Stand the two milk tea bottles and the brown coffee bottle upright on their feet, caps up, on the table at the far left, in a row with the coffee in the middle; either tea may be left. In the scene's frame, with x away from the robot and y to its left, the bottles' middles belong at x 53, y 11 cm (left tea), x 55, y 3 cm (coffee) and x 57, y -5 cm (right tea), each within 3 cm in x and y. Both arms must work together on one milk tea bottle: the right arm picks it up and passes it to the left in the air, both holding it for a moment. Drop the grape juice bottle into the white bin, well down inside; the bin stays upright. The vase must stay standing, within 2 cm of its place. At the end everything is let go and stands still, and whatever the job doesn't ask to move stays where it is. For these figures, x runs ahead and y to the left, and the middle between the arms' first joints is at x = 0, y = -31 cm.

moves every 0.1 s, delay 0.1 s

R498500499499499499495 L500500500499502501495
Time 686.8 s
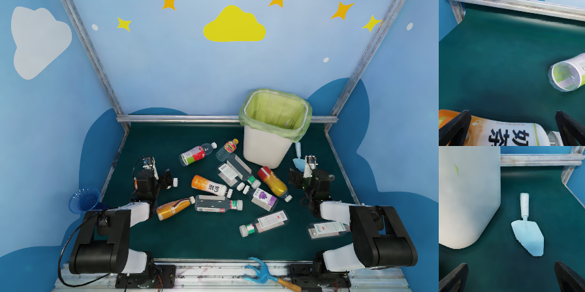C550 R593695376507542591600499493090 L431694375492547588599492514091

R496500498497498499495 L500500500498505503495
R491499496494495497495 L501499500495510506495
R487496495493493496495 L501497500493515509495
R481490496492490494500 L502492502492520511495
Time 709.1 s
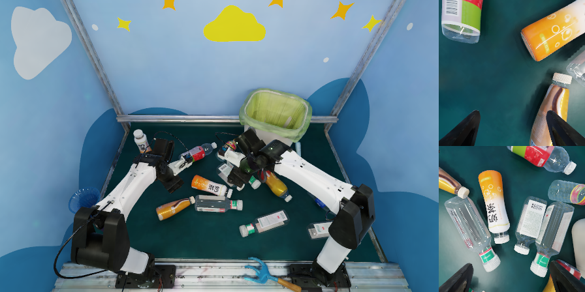C550 R515672357462588528550494587080 L454687360511594531563517424071

R487519480492489493500 L505507461479509509500
R491517483493491494500 L501506466483506507500
R495516484493492494500 L499505467483506507500
R497513484494493495500 L498505467484506507500
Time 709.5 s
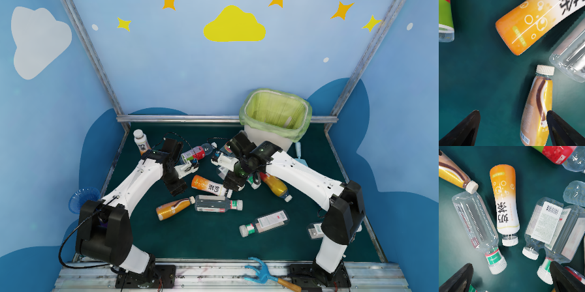C550 R511676354464591521543496590080 L458688354508598519556512418071

R496512485494493495500 L500504468484506507500
R496512484494493495500 L499504469485505507500
R497512485494494495500 L497503470485505507500
R499510487495495496500 L494502473487503506500
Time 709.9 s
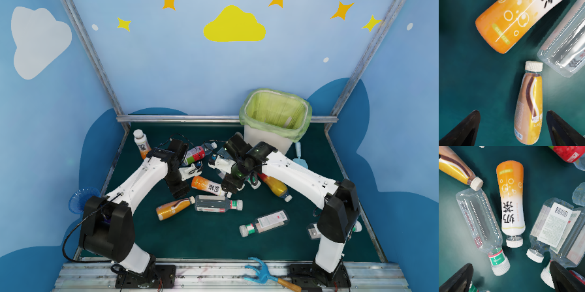C550 R509678352465592518539497592080 L461689352506599513551508414071

R499509487495495496500 L494502473487503506500
R499510487495495496500 L495502472487504506500
R499510487495494496500 L496502472486504506500
R500510487495495496500 L494502474487503506500
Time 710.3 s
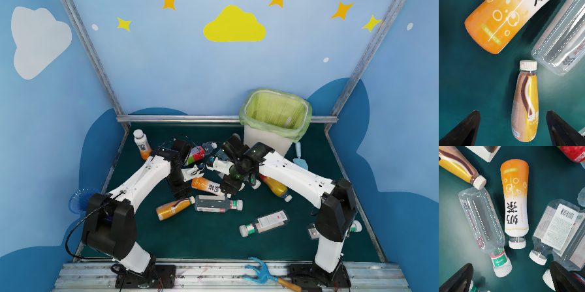C550 R507679351466593516537498593080 L462689350504599509548506412071

R502507489495496497500 L492501476489502505500
R502506490496497497500 L491501477490501505500
R502505490496497497500 L491500478491501504500
R503505490496497497500 L491500478491501504500
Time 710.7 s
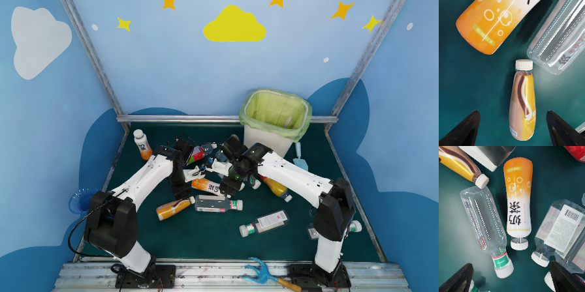C550 R507680351466593514536499593080 L463689349503600507547505412071

R502505491496497497500 L491500479491501504500
R502504494497498498500 L491500480492501504500
R501502497 L493500483493501503500
R501501498 L494500487495500502500
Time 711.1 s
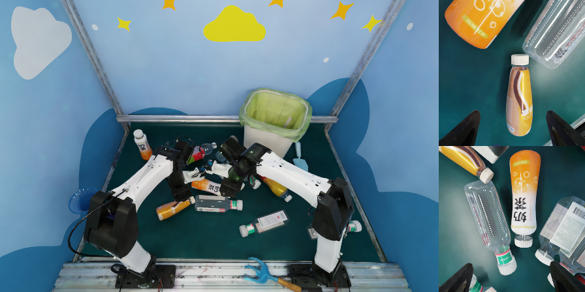C550 R508681349468594510533501594080 L462690346501600502546501411071

L496499491496500501500
L498499495
L499499497
hold
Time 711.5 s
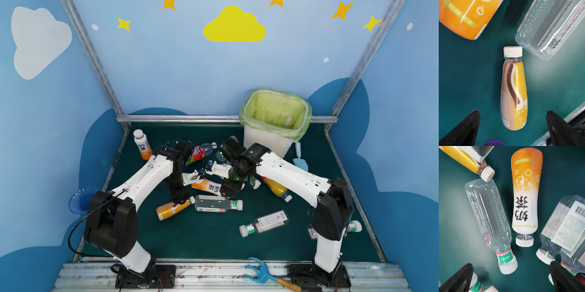C550 R508681348468594510533501594080 L461690344499600498546499411071

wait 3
L500507501
L500514501
L500529500
L500537499501499500500
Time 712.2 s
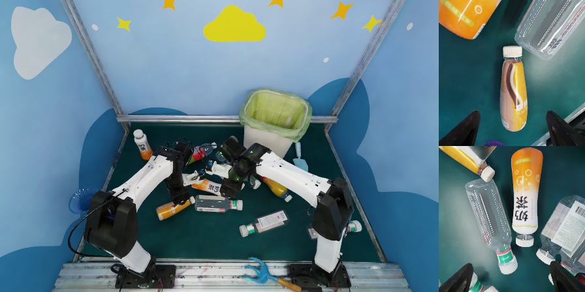C550 R508681348468594510533501594080 L461693343499600498546498411071

L500536501
L501531505
L502528507
L502527506
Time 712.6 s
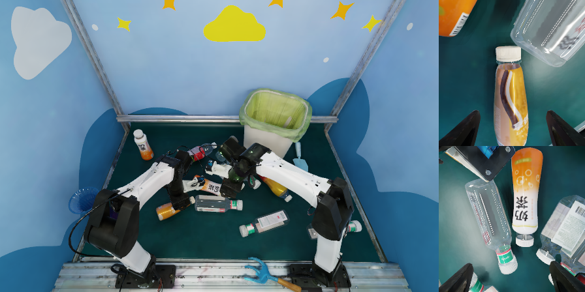C550 R508681348468594510533501594080 L460700342499600498546499411071

L501525504
L500522503
L500519502
L500518501
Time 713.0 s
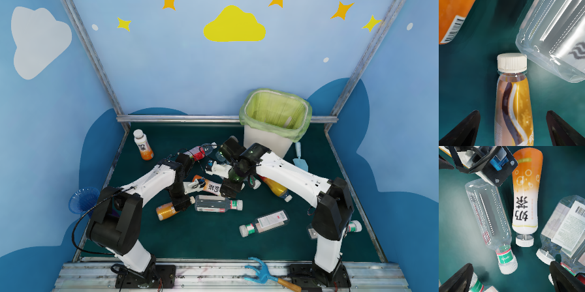C550 R508681348468594510533501594080 L461705343500600500545500411071

L499519500
L499519499
L499519498
L499516498
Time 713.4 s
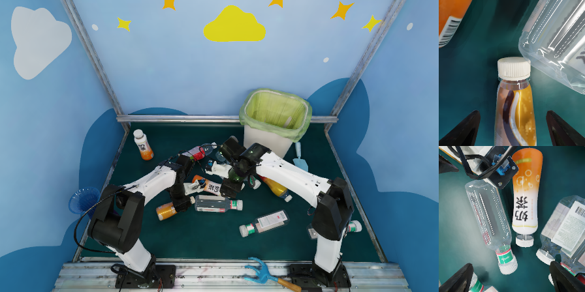C550 R508681348468594510533501594080 L461707344500600501545500411071

L499513498
L499511498
L498511498
L498511497
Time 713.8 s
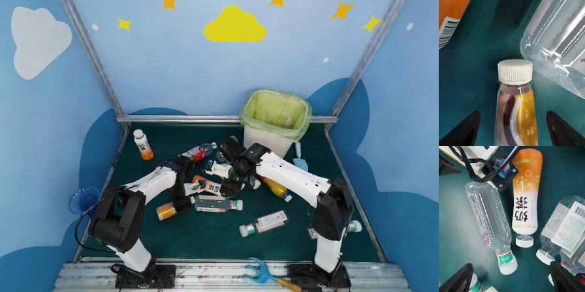C550 R507681348468594510533501594080 L461708344500600501545501411071

L498511497
L499509497
L499505498
hold
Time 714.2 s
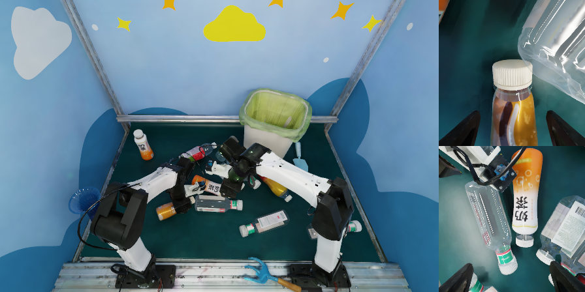C550 R508682348468594510533501594080 L460711343499600499546499411071

hold
hold
hold
L500500500500500500460
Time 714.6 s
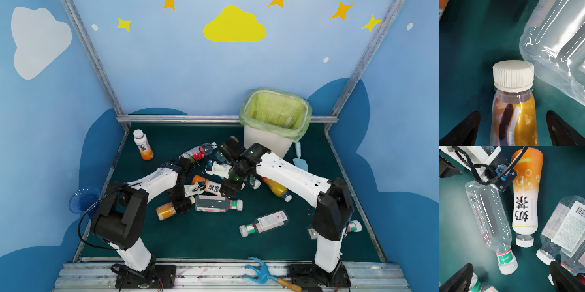C550 R508682348468594510533501594080 L460711343499600499546500411071

L500500500500500500460
L500500500500500500468
L500500500499500500485
L500500500500500500485
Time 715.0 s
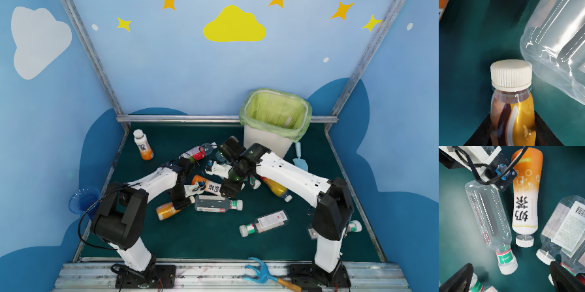C550 R508682348468594510533501594080 L460711343499600499546500411036

L500500500500500500485
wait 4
L500492500500500500508
L500484500
L500469500
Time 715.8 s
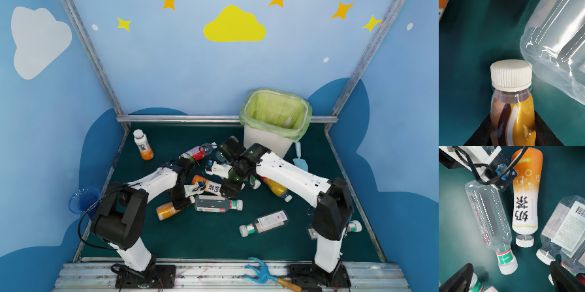C550 R508682348468594510533501594080 L460711343499600499546499411036

L501455502
L501449503
L499448506505497497500
L496450508507494496500
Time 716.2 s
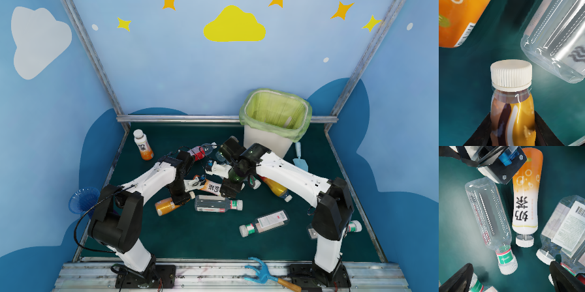C550 R508682348468594510533501594080 L461701345500600500546500411036

L495453511509493496500
L495456519513490493500
L496460525517488492500
L495464530520486490500
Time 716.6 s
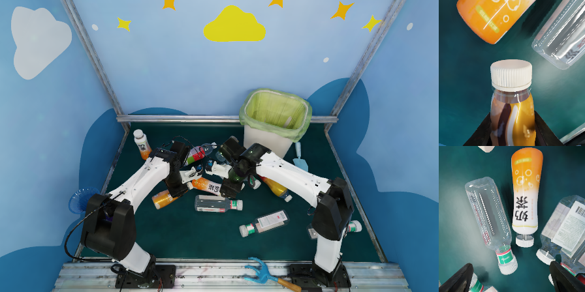C550 R508682348468594510533501594080 L459690349502600508553506415036

L497466535523485489500
L498467541526485487500
L498468544527485487500
L497471544527486486500
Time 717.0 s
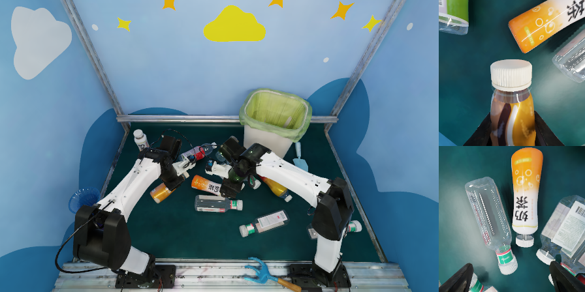C550 R508682348468594510533501594080 L456683357506596526566516426036

L496472545528486486500
L495470547529487486500
L494467549530487486500
R494503505 L493464552532488486500
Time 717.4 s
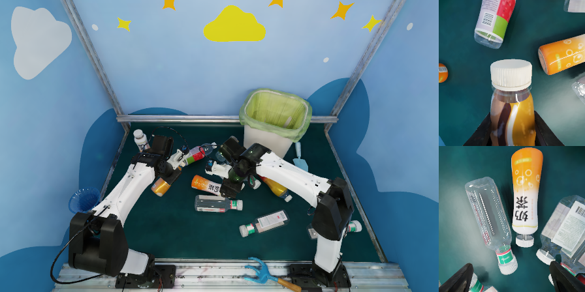C550 R508682348468594510533501594080 L452680368510588547579522443036

R489506509 L492463552533488486500
R478512517501501501500 L492462551533489486500
R468518525 L491459551533490487500
R470520524 L494459543530492489500
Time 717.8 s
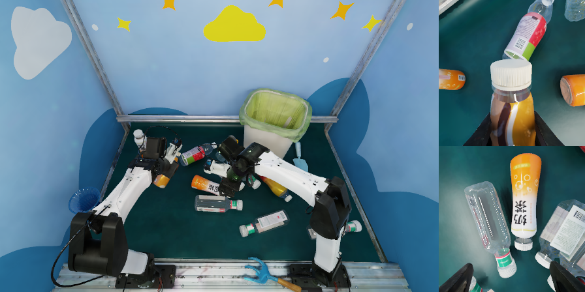C550 R503683351467594511533501594080 L448678378510575565588524459036

R470523524500502501500 L492460543530493489500
R470523524 L490463544530493489500
R474518522 L491467538526494491500
R472524522501502502500 L489466541528494491500
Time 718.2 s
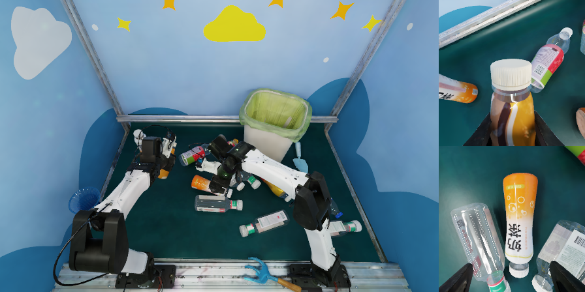C550 R495689358466593511533501594080 L444675387509562578593523472036

R473529520 L487463544531493490500
R471534520 L480461548535492489500
R472539518 L478460549537492488500
R477542514 L478459548539493489500
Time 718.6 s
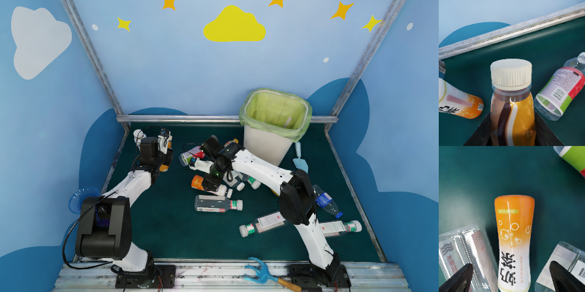C550 R488697362465593511534501594080 L439676398505547588597518485036

R480542512 L479457548540493489500
R483534511 L481465544541493490500
R485526511 L483471539540493490500
R489519509 L486467529536494493500
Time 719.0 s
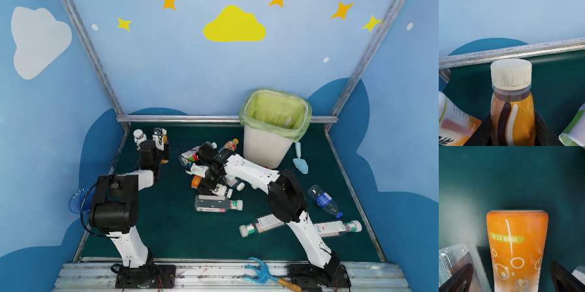C550 R485706363466593510534502594080 L434681409502529596599511495036

R492513508 L488465520532495495500
R494510507 L490459515530495497500
R495510506 L492463513528495497500
R496510506 L493469512524496498500
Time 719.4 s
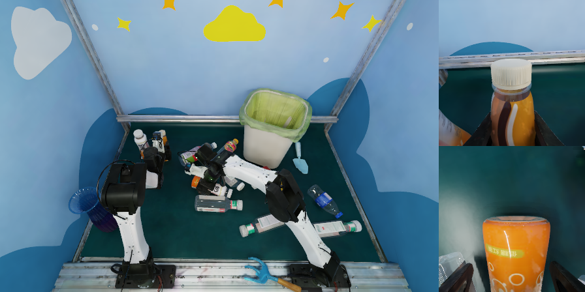C550 R483708364465593511534501594080 L431687414498515599600505501036

R496511506 L494469511522497499500
R497510504 L496468510520497499500
R499507502 L497471508517498500500
R500502501 L498474506515498500500
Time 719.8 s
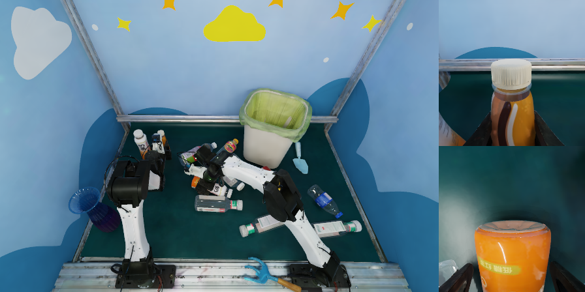C550 R483710365466593512535501594080 L430688416495506600600503505036

R499498501 L499477506514498500500
R499498501 L499481506513499500500
L498482506512499500500
L499482504511499500500
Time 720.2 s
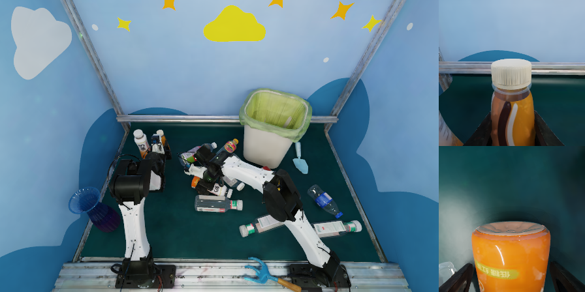C550 R482710366465593512535501594080 L429688416494501600600502506036

L500482503509499500500
L500482503508499500500
L500482503508499501500
L500482503508500501500
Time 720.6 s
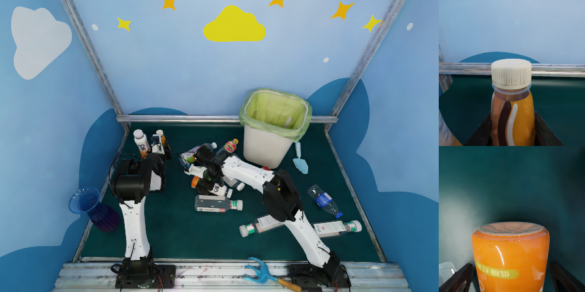C550 R482710366465593512535501594080 L429688417493499600600501507036

L500482503508500501500
L501482503507500501500
L501483502507500501500
L501485501506500501500
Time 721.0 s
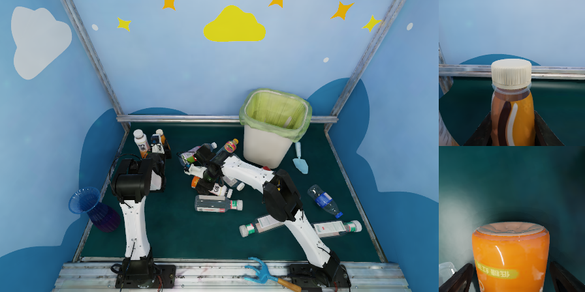C550 R482710366465593512535501594080 L428687417493497600600501508036

L501489501504500501500
L502494500
L502498500
hold
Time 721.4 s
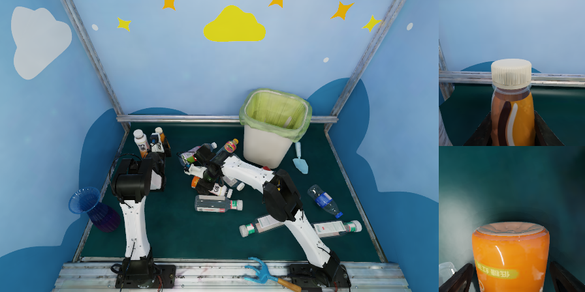C550 R482710366465593512535501594080 L429684417492492599600501508036

hold
hold
hold
R500500499500500500460
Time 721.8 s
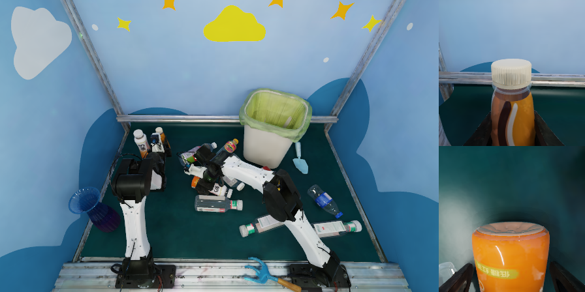C550 R482710366465593512535501594080 L429684417493492599600501508036

R500500499500500500460
R500500499500500500472
R500500500500500500486
R500500500500500500487
